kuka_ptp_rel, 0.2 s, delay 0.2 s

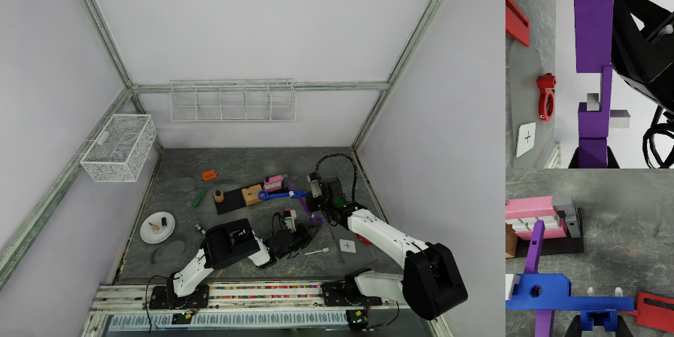R joints 20 73 41 -13 3 3, 340 -200 129, 68 17 -71, 25 -97 0, 26. L joints -70 128 55 74 -8 -89, 210 -205 120, 48 -88 1, 0 1 100, 16. Camera -114 58 871, 64 -2 -77, -2 -100 1

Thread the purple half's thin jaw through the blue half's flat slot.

R: PTP_REL {A1 -0.17, A2 -0.10, A3 -0.07, A4 0.11, A5 -0.44, A6 0.14}
R: GRIP(14.1)
L: PTP_REL {A1 -0.13, A2 -0.08, A3 -0.14, A4 -0.10, A5 -0.41, A6 -0.01}
L: GRIP(33.9)
